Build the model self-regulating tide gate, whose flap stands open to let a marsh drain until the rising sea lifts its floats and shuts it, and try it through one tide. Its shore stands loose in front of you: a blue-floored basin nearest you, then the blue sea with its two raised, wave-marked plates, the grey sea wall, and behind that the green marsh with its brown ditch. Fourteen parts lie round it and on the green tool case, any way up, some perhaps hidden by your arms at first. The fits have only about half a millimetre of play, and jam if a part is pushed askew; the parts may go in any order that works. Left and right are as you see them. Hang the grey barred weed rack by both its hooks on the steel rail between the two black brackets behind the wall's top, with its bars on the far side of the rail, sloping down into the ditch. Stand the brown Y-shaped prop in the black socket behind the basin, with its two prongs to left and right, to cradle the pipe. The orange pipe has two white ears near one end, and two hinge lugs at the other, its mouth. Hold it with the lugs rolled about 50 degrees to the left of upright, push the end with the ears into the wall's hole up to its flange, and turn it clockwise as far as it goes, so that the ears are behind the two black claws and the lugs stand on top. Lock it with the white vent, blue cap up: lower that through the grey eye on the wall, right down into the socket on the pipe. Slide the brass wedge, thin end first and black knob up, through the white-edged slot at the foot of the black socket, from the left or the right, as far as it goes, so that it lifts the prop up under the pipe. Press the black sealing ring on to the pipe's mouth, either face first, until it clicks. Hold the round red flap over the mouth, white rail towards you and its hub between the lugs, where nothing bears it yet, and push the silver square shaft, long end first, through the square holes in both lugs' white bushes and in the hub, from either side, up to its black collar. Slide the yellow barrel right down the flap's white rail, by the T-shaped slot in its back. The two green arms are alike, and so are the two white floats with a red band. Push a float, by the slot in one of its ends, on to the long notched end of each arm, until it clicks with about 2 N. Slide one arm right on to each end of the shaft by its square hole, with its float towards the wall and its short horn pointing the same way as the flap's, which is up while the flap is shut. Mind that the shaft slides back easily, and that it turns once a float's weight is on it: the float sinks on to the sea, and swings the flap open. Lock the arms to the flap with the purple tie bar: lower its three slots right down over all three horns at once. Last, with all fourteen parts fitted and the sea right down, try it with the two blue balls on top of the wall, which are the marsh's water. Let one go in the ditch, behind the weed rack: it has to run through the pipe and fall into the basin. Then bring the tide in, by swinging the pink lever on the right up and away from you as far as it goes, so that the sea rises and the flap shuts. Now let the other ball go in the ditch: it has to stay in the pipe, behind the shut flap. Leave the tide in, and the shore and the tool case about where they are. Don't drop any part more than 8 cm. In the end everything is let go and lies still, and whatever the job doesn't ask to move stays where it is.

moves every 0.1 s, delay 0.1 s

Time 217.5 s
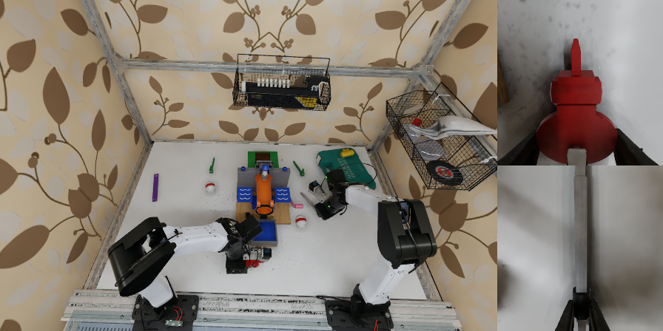C550 R576718366488597520586501550015 L496719319518598500498501400071

R502500499499500499487 L500500500500500500460
R502500499499500499487 L500500500500500500460
R502500498499500499487
R502500498
R502500498
R502500499
R501500499
hold
R502497498 L498498500
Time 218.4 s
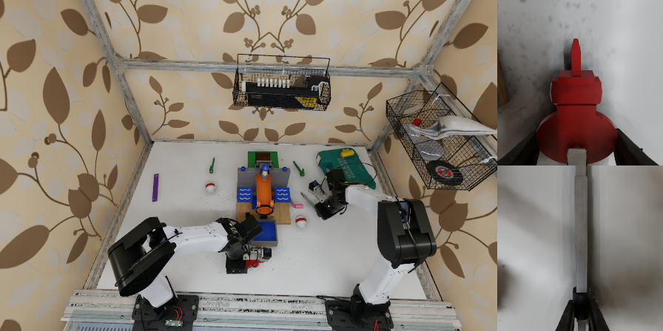C550 R576718366488597520586501550014 L496719319518598500498501400071

R503495496499500500490 L496496499499499501490
R502485494498499500490 L496487500
R501477493497497500490 L497479500501499501490
R499464493499493500490 L500468505506499499490
R497454496501489500490 L506457513512498496490
R495448498504485501490 L512455519517497493490
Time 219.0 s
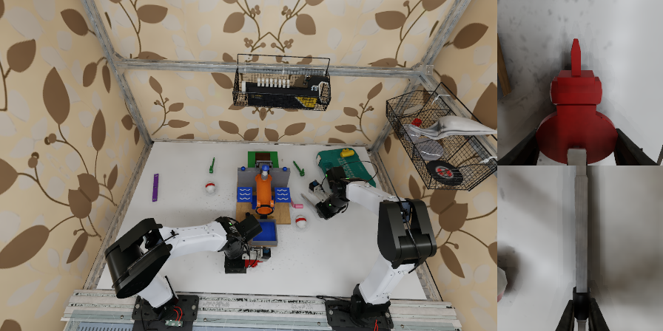C550 R577714364488598513585503553014 L495715319516599502499502400071

R493448499504483502490 L514459521520495492490
R492456495503482502490 L514467521520494492490
R491463493502482503490 L516471523520494491490
R491468492503483503490 L518473525520493490490
R490470493503484504490 L519475525520492489490
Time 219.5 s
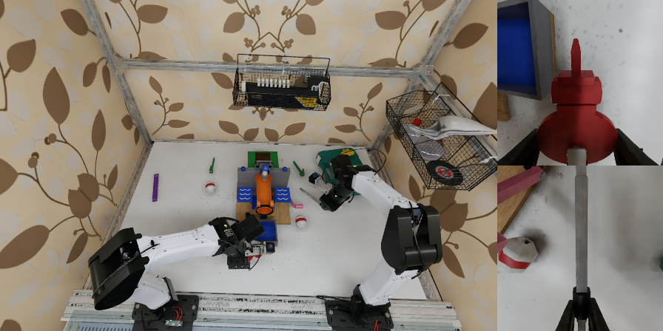C550 R576700364487598512574502567014 L499705323522595522502522402071

R489470494504484504490 L519476524520492488490
R488471495504484504490 L519476523519492487490
R488471493504483504490 L520475523519492486490
R488472492504481505490 L522474523519492485490
R485470489505476505490 L522473522518491484490
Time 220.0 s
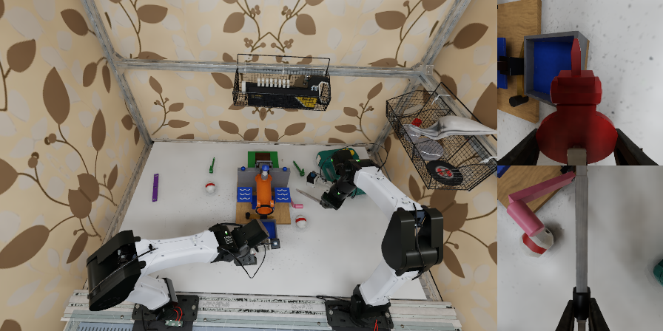C550 R574694363484598509561503579014 L504702329528587541511540409071

R483469487505472506490 L522472522518491484490
R477468486505467507490 L522471522518490483490
R474468485505464507490 L522472521517490482490
R471472485505467507490 L522472520517489482490
R470478486504470507490 L522473520517489481490
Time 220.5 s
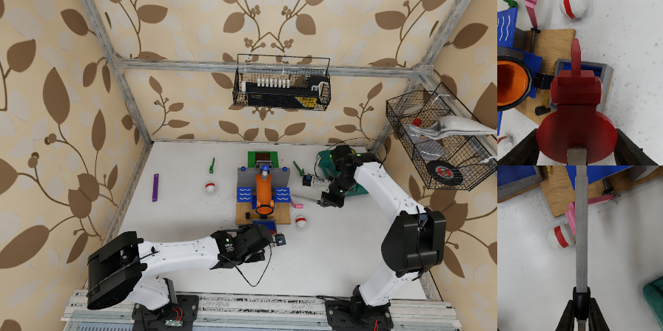C550 R569686360479598504531502595014 L511698333535574557523552418071

R471484487503477506490 L523473519517488480490
R473487490503482506490 L522472518517488479490
R478491493502487505490 L521470517516487477490
R482492495501491505490 L520468517516486475490
R488493498501495505490 L519468515516486474490
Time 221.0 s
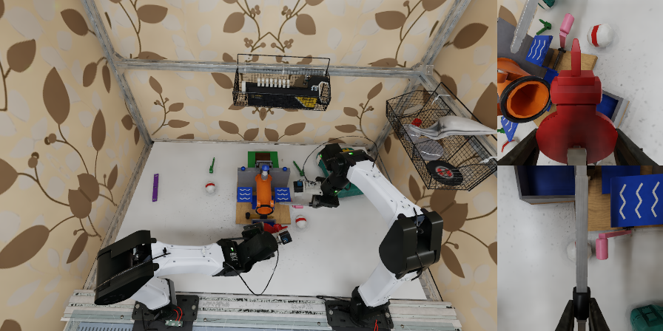C550 R560683357476597501506501600015 L517695336540558571540559430071

R491494499501497505490 L518468514516485473490
R493495498501498504490 L515468512515484471490
R493495499501498504490 L513467511514484470490
R493495499501498504490 L510467510513483468490
R493495499501498504490 L507468508513482466490
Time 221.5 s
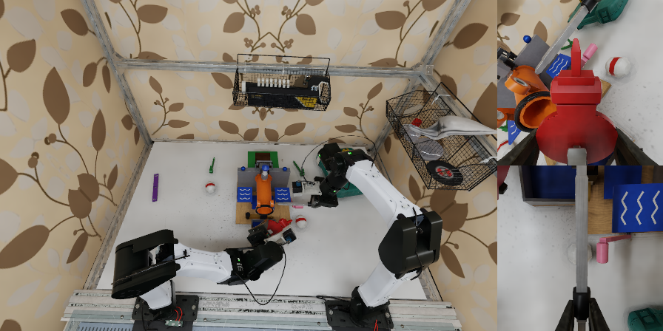C550 R559683357475597500503501600015 L523691338540537584562556445071

R494495499501499503490 L503471507512481465490
R495496499 L499474506511480463490
R497496500 L495478505510480462490
R499496501 L491481504509480462490
R500497501 L487487505507480464490
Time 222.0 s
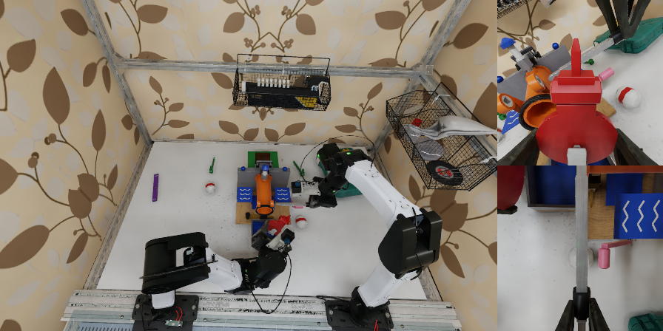C550 R558682356473596499502501600015 L525690339532515594585538465071

R500497501 L485490507506480466490
R501497501 L484493510505481470490
R501497501 L484495512505483474490
R500497501 L486493514504485478490
L488492515504487481490
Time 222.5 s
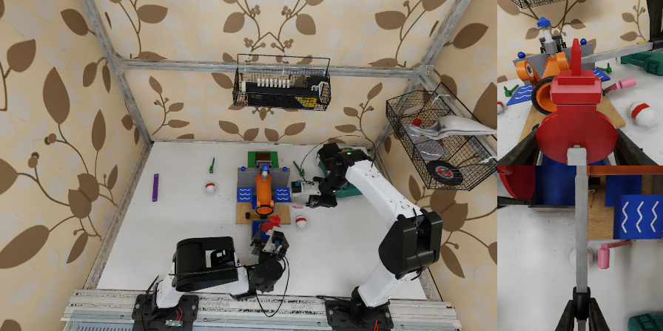C550 R558682356473596500502501600015 L521693340517505598597518483071

L488491518503488484490
L489492519503489487490
L491492517502491490490
L494493514502493492490
L496493509502495494490
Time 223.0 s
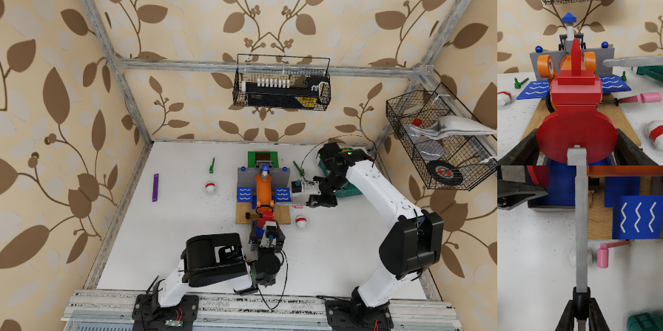C550 R558681357473596501502500600015 L517694346504501600600505496071

L499493506501497495490
L500493505501497495490
L500493504501498496490
L500493504501498496490
L500493504501498497490
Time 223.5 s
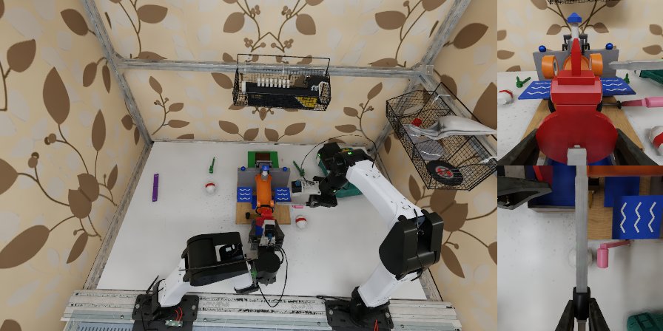C550 R558681357472596501502500600015 L516694347502500600600503498071

L500493504501498497490
L500495503501499497490
L499496501
L500497500
hold
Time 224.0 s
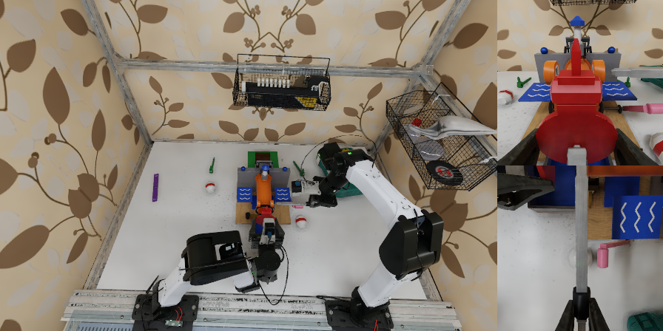C550 R558681357472596501502500600015 L516693348500500600600500500071

hold
hold
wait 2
L500500502
L500500504
L499499506
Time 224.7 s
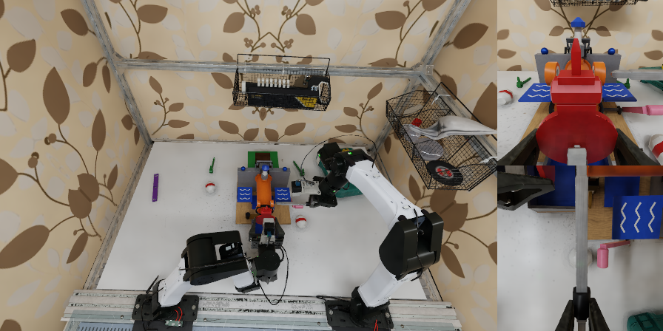C550 R557681357472596501502500600015 L516692348500499600600499500071

L498498506
L500498504
L502498502
L502498501
L502498500
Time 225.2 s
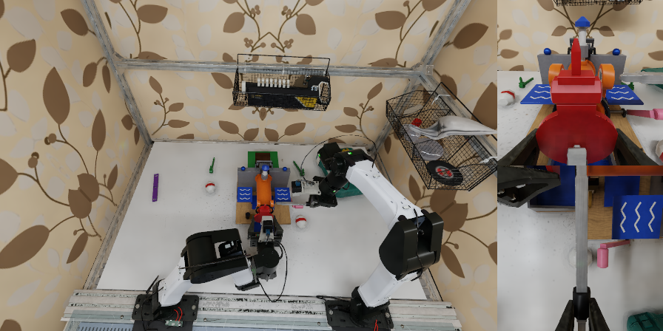C550 R558681357473596501502500600015 L515692350499499600600499501071

L502498500
L502498500
L502498500
hold
hold
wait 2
